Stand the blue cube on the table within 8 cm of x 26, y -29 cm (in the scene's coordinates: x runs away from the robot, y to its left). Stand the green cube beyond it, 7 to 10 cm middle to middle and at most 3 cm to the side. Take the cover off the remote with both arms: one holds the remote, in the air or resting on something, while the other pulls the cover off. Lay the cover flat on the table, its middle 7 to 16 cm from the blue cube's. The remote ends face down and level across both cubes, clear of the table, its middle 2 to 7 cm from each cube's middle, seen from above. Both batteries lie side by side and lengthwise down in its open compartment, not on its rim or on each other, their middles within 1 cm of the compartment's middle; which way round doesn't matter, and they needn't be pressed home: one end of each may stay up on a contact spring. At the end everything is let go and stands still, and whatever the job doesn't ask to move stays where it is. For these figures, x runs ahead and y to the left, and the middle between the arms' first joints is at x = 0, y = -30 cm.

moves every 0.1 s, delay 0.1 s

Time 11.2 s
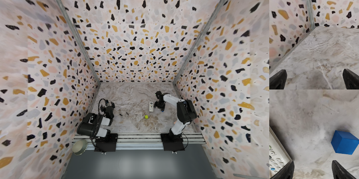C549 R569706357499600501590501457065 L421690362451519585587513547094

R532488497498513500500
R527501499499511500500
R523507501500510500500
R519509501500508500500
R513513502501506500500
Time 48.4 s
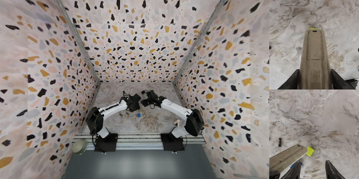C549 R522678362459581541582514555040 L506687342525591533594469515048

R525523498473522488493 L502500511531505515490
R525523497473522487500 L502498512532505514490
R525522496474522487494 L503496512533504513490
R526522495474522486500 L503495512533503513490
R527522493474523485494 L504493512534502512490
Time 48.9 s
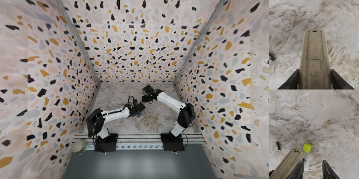C549 R524679367471591530593518533031 L508692340516583554598482499048

R526521493474523485495 L505492512535502511490
R525522492475523484493 L505497511535501511490
R524522490475523483495 L505501511535500511490
R516524488475522483494 L504514512529499509490
R509526486475522483500 L501525512523497507490
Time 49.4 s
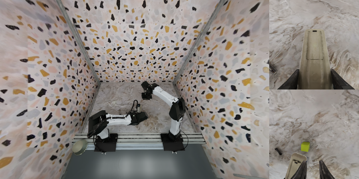C549 R525680371485598516599514506021 L511695339513563577599497486048

R509525484479517484500 L500518513517496504490
R502526480483512486500 L501512512513496502490
R497525476486507488500 L503505510511497500490
R491523478489504489500 L501506508510497500490
R497521482491503490500 L497507506508497502490
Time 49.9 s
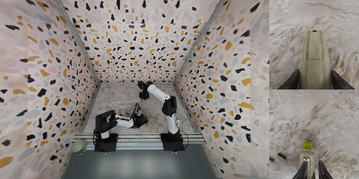C549 R519685370492600505599509491019 L512704340511556582599499487048

R501521484491503490500 L496504506507497503490
R503520486492503490500 L497499506507497503490
R502520487492502491500 L496498506507497503490
R503520486492501490500 L495499505506497504490
R504520486492501490500 L495499505506497504490
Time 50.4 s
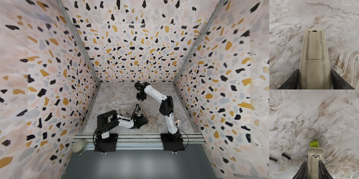C549 R514687369492600505599508489019 L512704341511555583599498488048

R505519487493501491500 L495499504505498504490
R506519487493501491500 L497498504504498503490
R505519487493501490500 L498498503503499501490
R506519488493501490500 L499499501
R509519488493501490500
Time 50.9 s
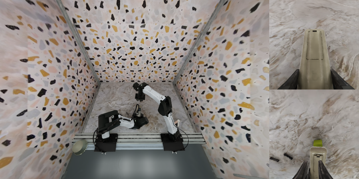C549 R511688369492600505599509489019 L511704342508551585599502489048

R514518488492501490500
R515516488493501490500
R515516489493501490500
R515516489493501490500
R514515490493501491500
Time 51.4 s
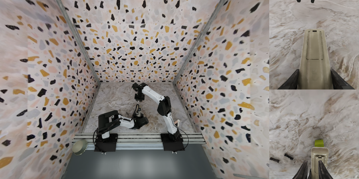C549 R511690368495600502599505489019 L511704342508551586599502490048

R511510492495501493500
R507504494497500496500
R504500497
R502500498
hold
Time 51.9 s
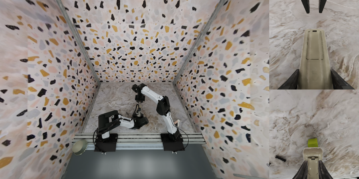C549 R514692366501600498599499488019 L511704342508551586599502490048

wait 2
R499505499 L500505500
R499510498 L500510500
R499513497499500501500 L501513500
R496512498 L501514500
R494509500501500504500 L502511500
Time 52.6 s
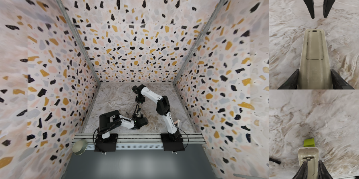C549 R516697364504600495599495488019 L510708342507551585599503490048

R493507500501500504500 L503508500
R492502501501500505500 L503506500
R492501501501500505500 L503504500
R493502500501500505500 L501504500
R493502499501500504500 L501503500
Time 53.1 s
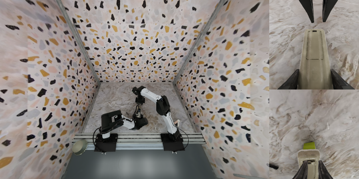C549 R516702364504600495599495488019 L511709342508551586599502489048

R493501499501500504500 L500503500
R492500500502500505500 L500503500
R493499499501500505500 L500503500
R494496500501501505500 L500503500
R493493500501501505500 L500503500
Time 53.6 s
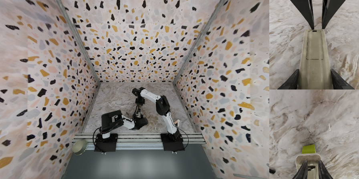C549 R516705364504600495599495488019 L511709342508551586599501490048

R494492500501501504500 L500503500
R494492500501501504500 L499503499
R494492500501500504500 L499502499
R495493500501500504500 L499502499
R496493500501500503500 L499502499
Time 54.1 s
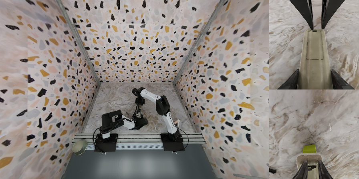C549 R515704364503600495599497488019 L511709342508550586599501490048

R497494500 L499502499
R499497500 L499502499
L500502499
L500502499
L499502499
R499503500 L500502499
R499506500 L499502499
R498509500 L500502499
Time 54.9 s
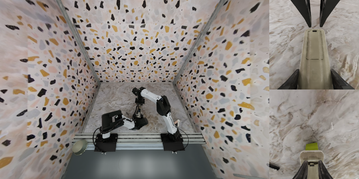C549 R514703364500600496599499488019 L511709342508550586599501490048

R499512499 L499502499
R500510499 L500502499
R500508499 L500502499
R500505498 L500502499
R500505496 L499502499
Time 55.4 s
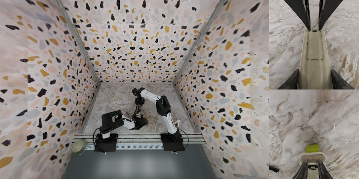C549 R514705363500600496599499488019 L511709342508550586599501490048

R500505493
R499505492
R500505490
R499504490
R499504490499499498495
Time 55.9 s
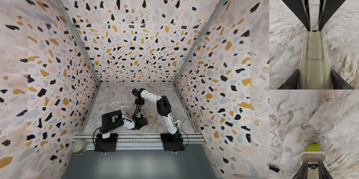C549 R513705363500600498599500487018 L511709342508550586599501490048

R499504491498499498495
R499505490497499499500
R499506490497499499500
R499506490497499499500
R499506490496499499500
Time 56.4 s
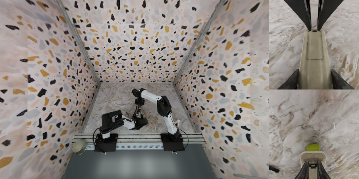C549 R513704363500600499599500487015 L511709342508550586599501490048

R499506491496499499495
R499507492496499499495
R500507492496499499495
R501507492496499498495
R501507492496499499495
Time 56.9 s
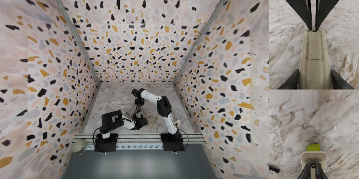C549 R513704363500600500599500487004 L511709342508550586599501490048

R501508492496500498500
R502508492495500498500
R502507492495500498500
R502507493496500498500
R502507493496500498500
R502507493496500498500
R502507493496500498500
R502507493496500499500
R502506494496500499500
R502506494496500499500
R502506494496500499500
R502506494496500499500
R502506494496500499500
R502506494496500499500
R502506494496500499500
R502506494496500499500
R502506494496500499500
R502506494496500498518
R502506494496500498518
R502506494496500499511
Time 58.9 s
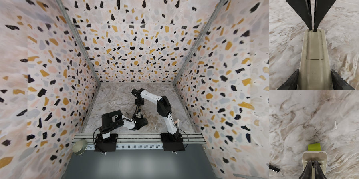C549 R512704362499600499599501488017 L511710341508550586599502489048

R505506495497500498500
R505506495497500498500
R505506495497500498500
R505502498497500498500
R506498501497500498500
R506495504497500498500
R506491507497500498500
R507487510
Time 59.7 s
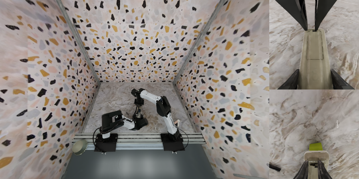C549 R512704362501600496599498488017 L511710341508551586599502489048

R507483513
R507483513
R506485515504500501500
R505486522508500501500
R503486528511500502500
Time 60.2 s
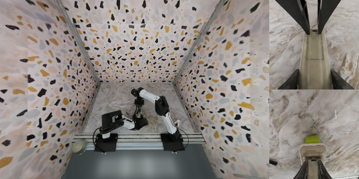C549 R513704358503599486599495488017 L511710341508551586599502489048

R502486530512501502500
R501486531513501503500
R500490526512500502500
R502496521510500501500
R502498515508500501500
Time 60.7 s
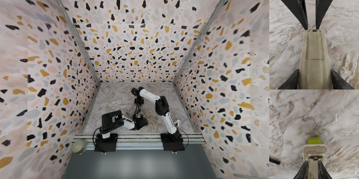C549 R512702361501599490599497489017 L511710341508551586599502489048

R501500510506500501500
R503501507505500500500
R503501505505501500500
R503499506505501500500
R502497506505501500500
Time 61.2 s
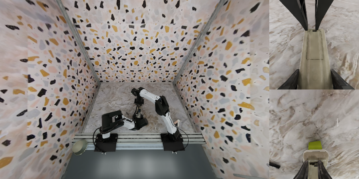C549 R512704362501600491599498489017 L511710341508551586599502489048

R503496506505501500500
R503496505505501500500
R503496505505501500500
R503496506504501499500
R502496505504501500500
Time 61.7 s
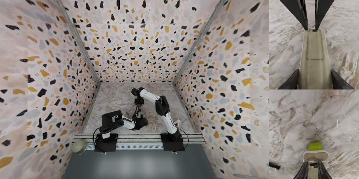C549 R512704362500600493599499489017 L511710341508551586599502489048

R502496504503501500500
R502496503
R501496503
R500495502
R499496501
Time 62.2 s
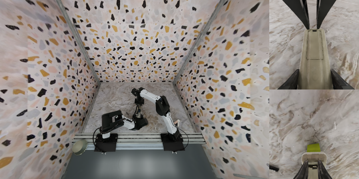C549 R513704363502600495599498489017 L511710341508551586599502489048

R499497500
R499497500
hold
hold
hold
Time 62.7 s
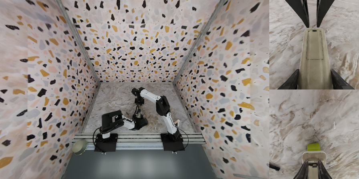C549 R513703363501600496599498488017 L511710341508551586599502489048

hold
R500502500
R500505499
R501508499
R503510497
R502509498
R501506498
R500505496
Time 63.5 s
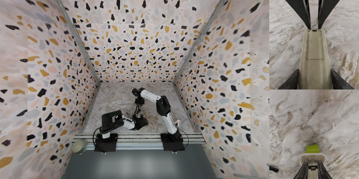C549 R514705363501600496599499488017 L511710341508551586599502489048

R500505493
R500505490
R499505489
R499505488
R498505488
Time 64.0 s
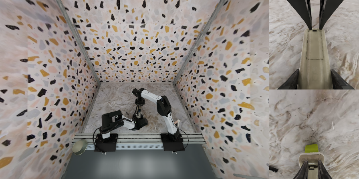C549 R515705362500600496599499487017 L511710341508551586599502489048

R498505489499499500496
R497505491499499500495
R498505491
R499505491498499498500
R499505491498498498500
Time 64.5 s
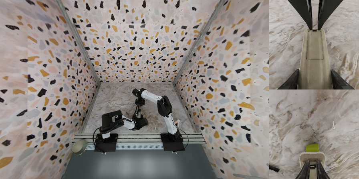C549 R514705362499600498599501486013 L511710341508551586599502489048

R499505491498498498500
R499506492497498499500
R500506493497499499500
R500506493497499499495
R500506493497499499495
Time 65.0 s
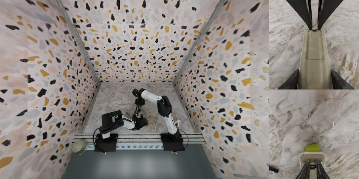C549 R514705362499600499599501486010 L511710341508551586599502489048

R501506493497499499495
R502506493496499499495
R501506493496499499495
R501506493496500499495
R501506493496500499495
R501505493496500499507
R501505493496500499500
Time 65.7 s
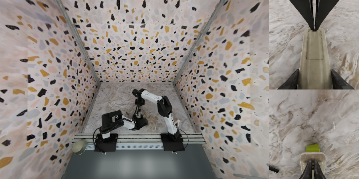C549 R514705362499600500599501487005 L511710341508551586599502489048

R501505493496500499500
R501505493497500499500
R501505494497500499500
R501505494497500499500
R502505494497499499500
R501505494497500499500
R501505494497500499500
R501505494497500499500
R501505494497500499500
R502505494497500499500
R501505494497500499500
R501502495500500498500
R501498496503500498500
R501495497506499497500
R501492498509499497500
R500489499511500496500
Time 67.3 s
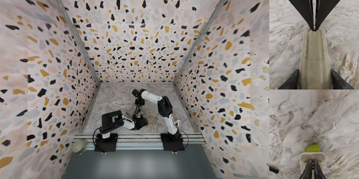C549 R514705362500600503599501487006 L511710341508551586599502489048

R500486500512500497500
R500486500509500498500
R500486500507500499500
R500487500505500500500
R500487500504500500500
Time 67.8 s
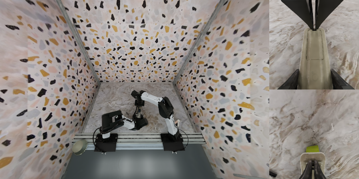C549 R514704362503599511599499487006 L511710341508551585599502489048

R500487500504500500500
R500488500503500500500
R500488500
R500488500
R500489500
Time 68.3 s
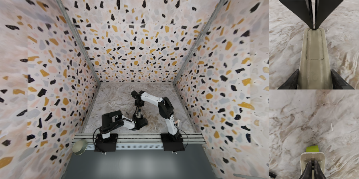C549 R514704362504599513599498487006 L511710341508551585599502489048

R500490500
R500491500
R500495501
R500499501
R499500502
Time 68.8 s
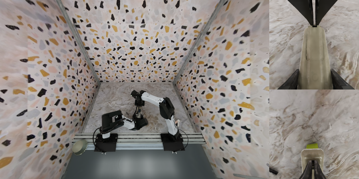C549 R514701362503599514599499487006 L511710341509551585599502489048

hold
hold
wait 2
R499501502
R499501502
R499501502
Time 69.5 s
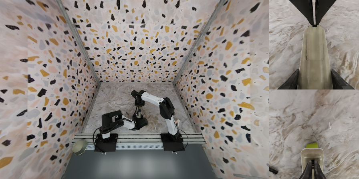C549 R514701361503599514599498487006 L511710341509551585599502489048

R499501502
R499501504
R499501505
R499502507
R500503509
R500504512
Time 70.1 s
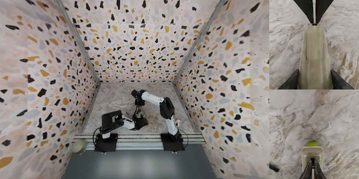C549 R514700361502599512599499487006 L511710341509551585599502489048

R500505515
R501506518
R501506521503500499500
R501505521504500499500
R500505523504500499500
